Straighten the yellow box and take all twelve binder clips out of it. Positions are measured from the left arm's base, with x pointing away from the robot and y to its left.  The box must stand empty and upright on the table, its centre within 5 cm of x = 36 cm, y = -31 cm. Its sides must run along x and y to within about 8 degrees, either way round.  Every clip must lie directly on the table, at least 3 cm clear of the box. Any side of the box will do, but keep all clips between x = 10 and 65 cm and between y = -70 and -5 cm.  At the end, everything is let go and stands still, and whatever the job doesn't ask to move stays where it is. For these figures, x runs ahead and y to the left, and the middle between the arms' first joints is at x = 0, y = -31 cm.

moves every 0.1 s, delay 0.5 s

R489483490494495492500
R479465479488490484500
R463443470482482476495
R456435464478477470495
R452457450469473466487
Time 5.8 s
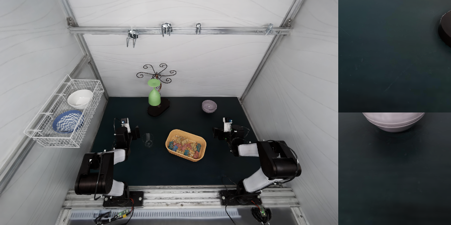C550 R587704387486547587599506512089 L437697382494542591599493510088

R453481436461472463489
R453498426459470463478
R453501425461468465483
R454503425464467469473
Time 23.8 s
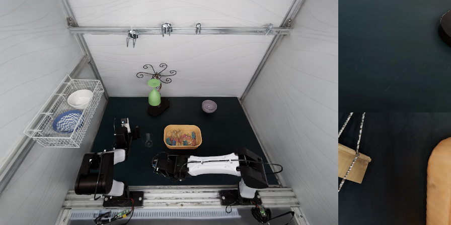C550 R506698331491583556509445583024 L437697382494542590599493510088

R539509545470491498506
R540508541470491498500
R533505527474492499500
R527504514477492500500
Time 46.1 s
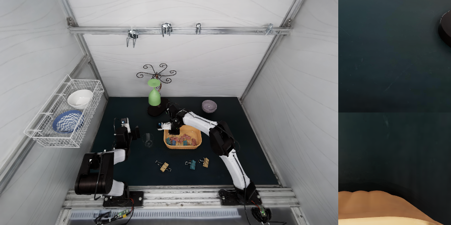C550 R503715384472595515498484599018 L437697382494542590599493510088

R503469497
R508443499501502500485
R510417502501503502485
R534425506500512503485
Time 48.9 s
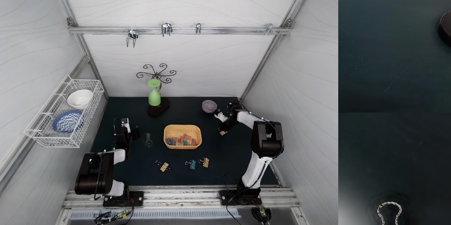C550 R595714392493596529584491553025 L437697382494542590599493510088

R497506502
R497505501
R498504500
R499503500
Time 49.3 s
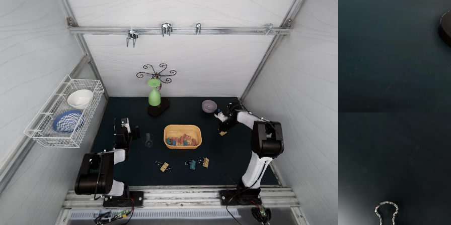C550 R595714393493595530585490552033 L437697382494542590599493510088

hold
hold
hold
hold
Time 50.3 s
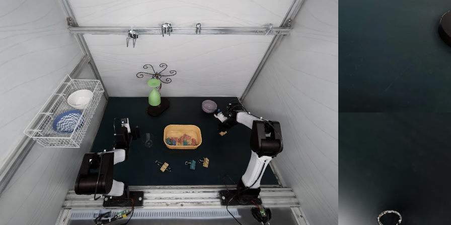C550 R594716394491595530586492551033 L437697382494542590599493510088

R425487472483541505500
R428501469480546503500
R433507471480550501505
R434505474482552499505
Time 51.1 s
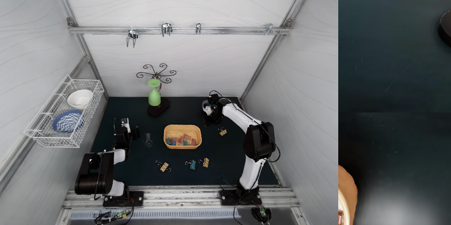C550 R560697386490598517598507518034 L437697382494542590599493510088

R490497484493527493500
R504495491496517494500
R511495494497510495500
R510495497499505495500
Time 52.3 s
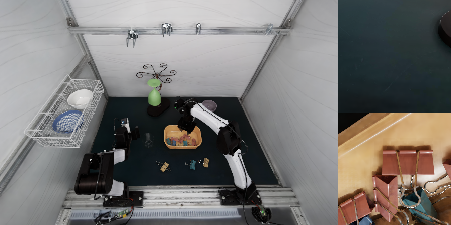C550 R526699375498600498585501448040 L437697382494542590599493510088

hold
hold
hold
hold
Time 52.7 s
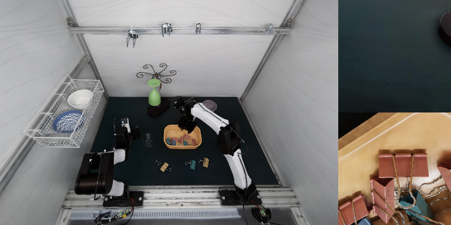C550 R528699376500600499585500448040 L437697382494542590599493510088

hold
hold
R499499501
R499499501
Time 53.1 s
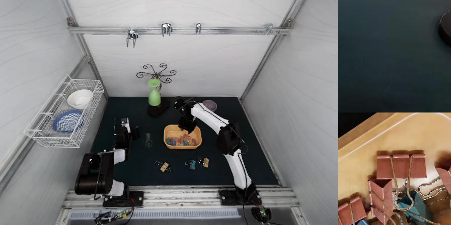C550 R528699375501600499585499448040 L437697382494542590599493510088

R500513502
R502528503
R503534502
R500530505503500502500
R497517507505500504500
R495508507505500504500
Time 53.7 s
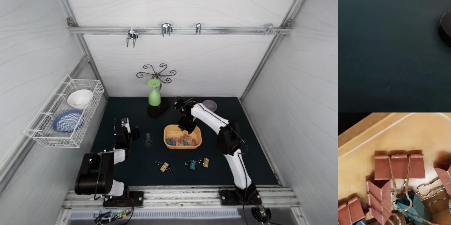C550 R528700375501600498585498448040 L437697382494542590599493510088

R495499506505500504500
R496493506504500504500
R497492505504500503495
R497493505504500503495
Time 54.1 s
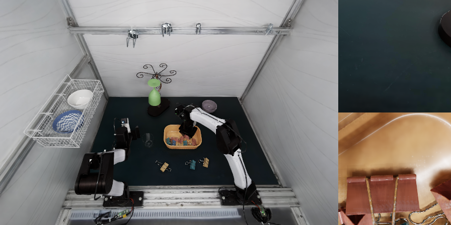C550 R531713373504600494585494448040 L437697382494542590599493510088

R497492504503500503495
R498492503503500502495
R498492503502500502495
R498492503502500502495
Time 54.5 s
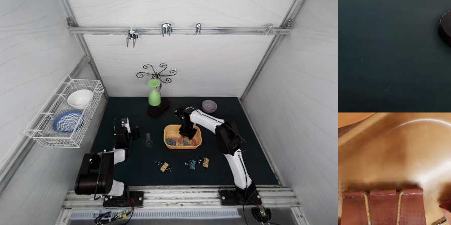C550 R531716373503600495585495448039 L437697382494542590599493510088

R499491502502500502495
R499492502502500502495
R499492502502500501495
R499494501501500501495
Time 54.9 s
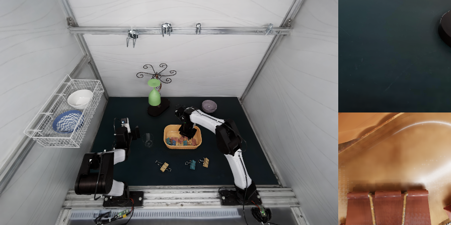C550 R530716374502600497585497448032 L437697382494542590599493510088

R499498500500500500495
R499499500500500500495
R499499500500500500495
R499500500500500500495
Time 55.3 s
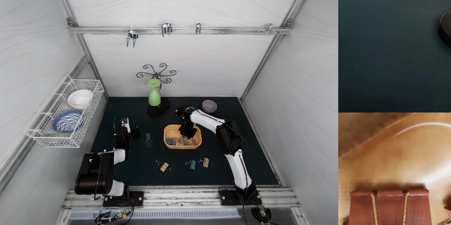C550 R530715374501600498585498448025 L437697382494542590599493510088

R499499500500500500495
R499499500500500500495
R501496502508500495484
R503493505517500490484
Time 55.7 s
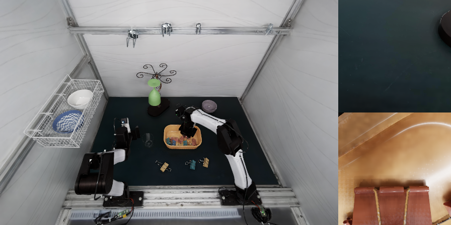C550 R530714374500600498585499448019 L437697382494542590599493510088

R509479508522500487485
R510466511524501486490
R511448513518500490490
R514437512511500493490
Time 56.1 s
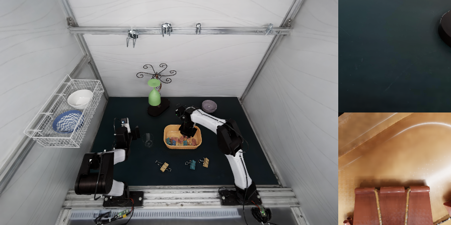C550 R530714374500600498585499448017 L437697382494542590599493510088

R537446515500482495490
R561460517492465494490
R586484518485450493490
R590500518481439494490
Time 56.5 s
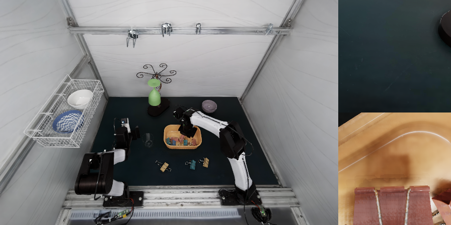C550 R531710375510599513586498450017 L437697382494542590599493510088

R580520514481432497490
R569530512482428501490
R545552508486441503490
R524572507489454504490
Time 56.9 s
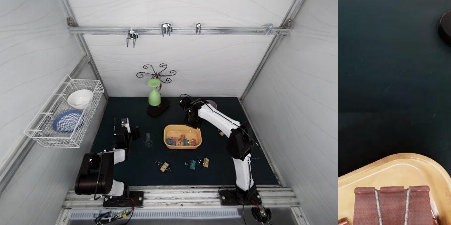C550 R542690382510597522593499464017 L437697382494542590599493510088

R504578502491469504490
R491570503495480504490
R489548504499489505490
R491533505502494504490
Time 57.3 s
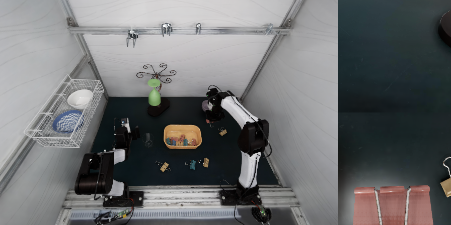C550 R573690390505599512599493515017 L437697382494542590599493510088

R492524504501497504518
R493520500499498503518
R493516499499498503516
R493515497498499503500
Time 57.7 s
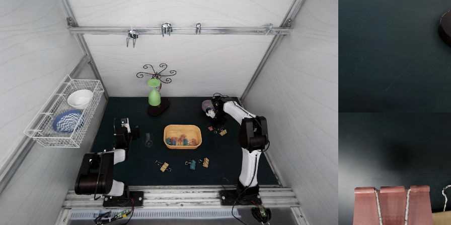C550 R579709388503600502590497544017 L437697382494542590599493510088

R494515496497499503500
R493513497497499503500
R493513497497499503500
R494513497497499503500
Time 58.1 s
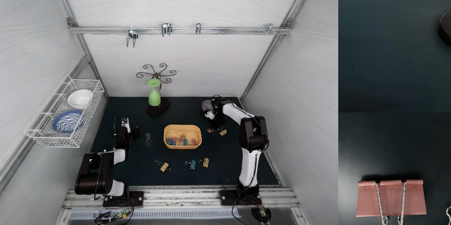C550 R579712390502600506589496546033 L437697382494542590599493510088

R495513497497499502500
R496512496497499502500
R497510496
R498505498
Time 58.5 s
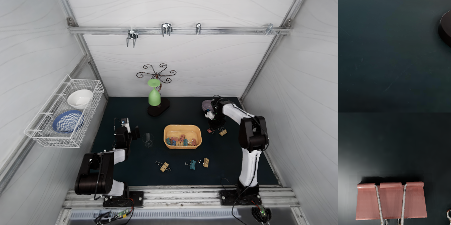C550 R579713390501600506589496546033 L437697382494542590599493510088

hold
hold
hold
hold
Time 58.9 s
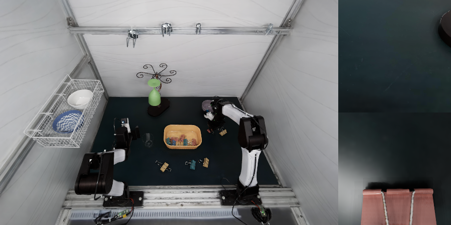C550 R578715389499600504588499547033 L437697382494542590599493510088

R501478498
R502457494
R496431493501498499500
R490410493502496499500
R464425487501487499500
R443451476499478498500
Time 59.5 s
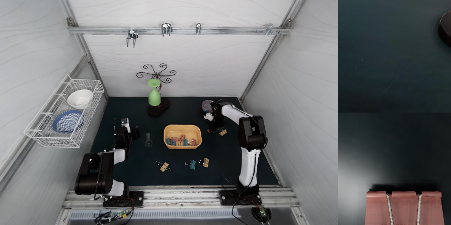C550 R577716389498600503588500547033 L437697382494542590599493510088

R428486464495472496505
R424504463494470495505
R429511471496471496500
R434515477497473496500
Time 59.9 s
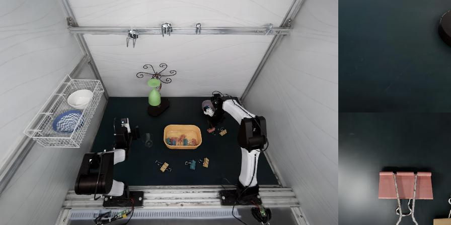C550 R574701390498600504587500550033 L437697382494542590599493510088

R449512481498478497500
R461507484499482497500
R482500491500490498500
R497496498501496498500
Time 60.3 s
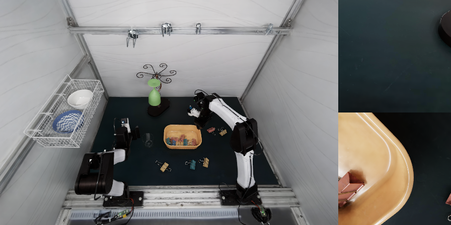C550 R548695381498600502567500574038 L437697382494542590599493510088

R506495502
R507495503
R507495503
R507495503
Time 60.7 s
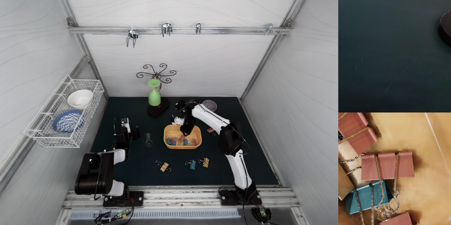C550 R528701374499600498546502589038 L437697382494542590599493510088

R507495503
R505496503
R503497501
R501498500
hold
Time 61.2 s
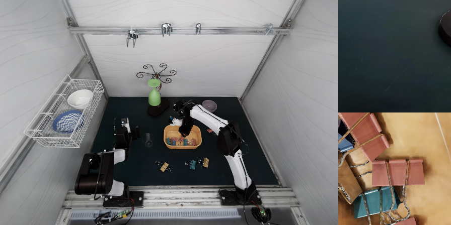C550 R526701373500600498543502590038 L437697382494542590599493510088

hold
hold
R498513501500498501507
R496527503500496501507
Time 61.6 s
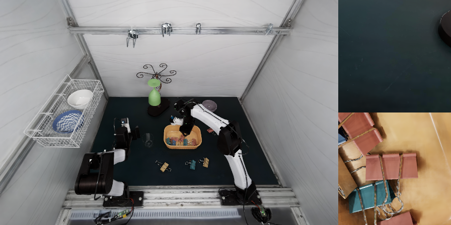C550 R528700374501600499544501590038 L437697382494542590599493510088

R497536503500496501500
R497538503500497501500
R497532503
R498525502
R498518502
R499513501
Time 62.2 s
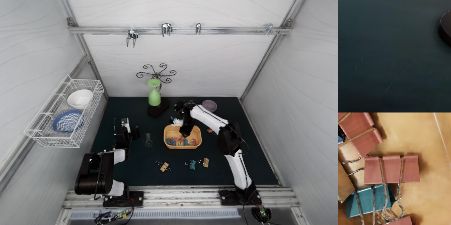C550 R528704373501600498542501591044 L437697382494542590599493510088

R499509501501500501495
R500509500500500500495
R500508500500500500495
R499505501500500501495
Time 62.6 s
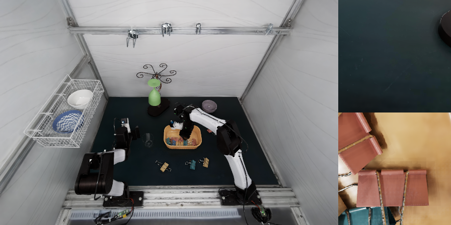C550 R528711373501600498541501591044 L437697382494542590599493510088

R499505500500500501495
R499506500500500500495
R500506500500500500495
R500505500500500500495
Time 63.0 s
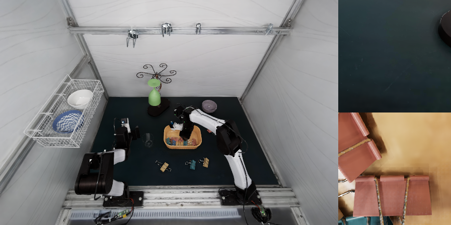C550 R528713373501600498541501591040 L437697382494542590599493510088

R500504499500500500495
R500502500500500500495
R500501500500500500495
R500500500500500500495
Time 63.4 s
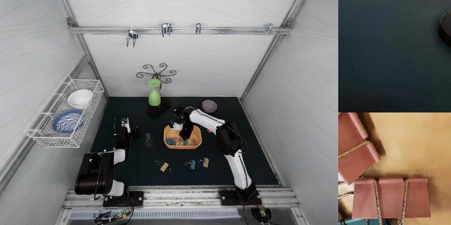C550 R528713373501600499541501591034 L437697382494542590599493510088

R500500500500500500495
R500500500500500500495
R500500500500500500495
R500500500500500500495
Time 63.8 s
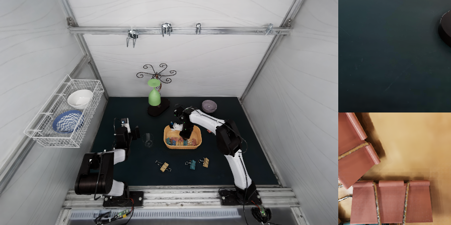C550 R528714373501600499541501591026 L437697382494542590599493510088

R500500500500500500495
R500500500500500500495
R500500500500500500495
R498498501503500508484
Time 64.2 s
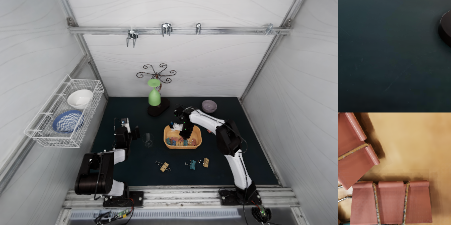C550 R528714373501600499541501591020 L437697382494542590599493510088

R495496502507500517484
R489491504514500532485
R482486507518500544490
R477472509515499537490
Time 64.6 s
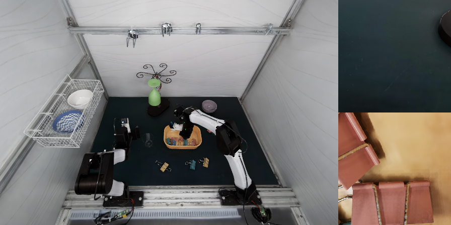C550 R528714373501600499541501591017 L437697382494542590599493510088

R471461512510498526490
R477442512506497515490
R486422509505497510490
R518430505502498503490
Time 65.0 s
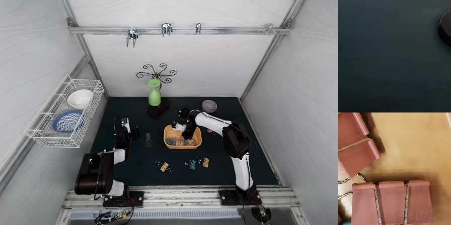C550 R529713373484598508542499591016 L437697382494542590599493510088

R549449497498498496490
R576476490493499489490
R586492487491499485490
R585496485492497484490
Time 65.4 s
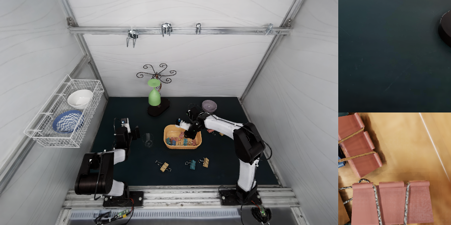C550 R527706374466593515543501590016 L437697382494542590599493510088

R584494484494495484490
R586494483494495483490
R587496483493495483490
R585503484493495483490
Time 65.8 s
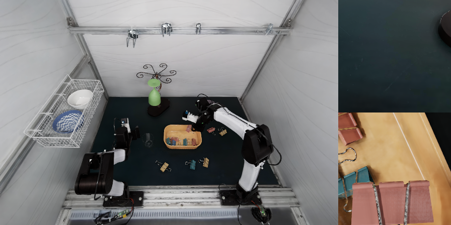C550 R542694377470595513544501590016 L437697382494542590599493510088

R583510485493494483490
R562528488494494486490
R542543493496494490490
R520546497498494494490
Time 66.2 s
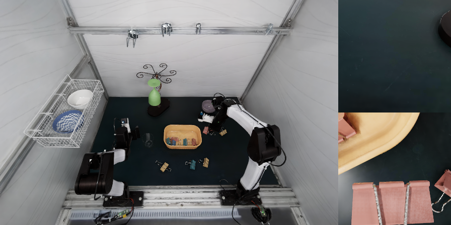C550 R566695375484598507545501589016 L437697382494542590599493510088

R507542503500495497490
R502527506503497498490
R500517507504498499490
R500509504503499500519
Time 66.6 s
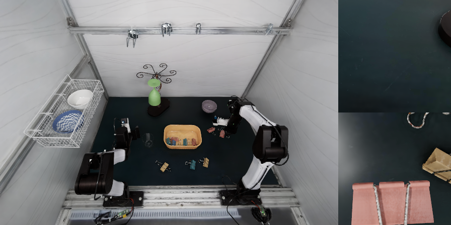C550 R595701371501600498545501589016 L437697382494542590599493510088

R499505502502499500519
R499502501501500500516
hold
hold
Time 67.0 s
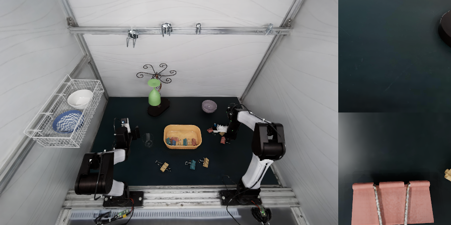C550 R598714369505600495541502591016 L437697382494542590599493510088

hold
hold
hold
hold
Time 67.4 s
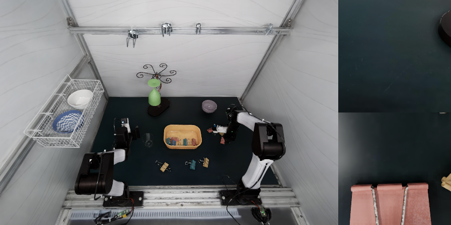C550 R598715370505600498541500591034 L437697382494542590599493510088

hold
R499479496
R498458494
R481438495498499504500
R465424499499499507500
R437443498495498513500
R418470492489499518500
R408493486485500522495
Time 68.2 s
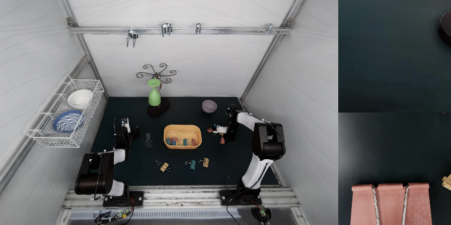C550 R598715369505600496541501591034 L437697382494542590599493510088

R406506487483501523495
R406507489484502523494
R404502493486502524500
R404499495488502524500
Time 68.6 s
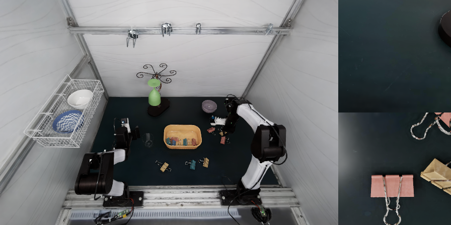C550 R587696373500600499537501593034 L437697382494542590599493510088

R406498495487502524500
R421498496489503521500
R435497497491503519500
R460495498493504514500
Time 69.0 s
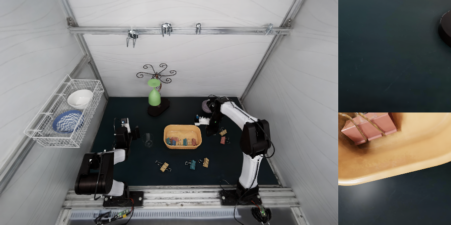C550 R559699371482597485531520593028 L437697382494542590599493510088

R475492501496503510500
R486492504498503507500
R489493504499502506500
R491495503499502505500
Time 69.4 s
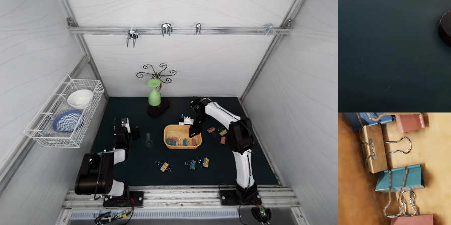C550 R533701369465590475524535591027 L437697382494542590599493510088

R492496503499501505500
R493497503499501504500
R495498503
R498499501
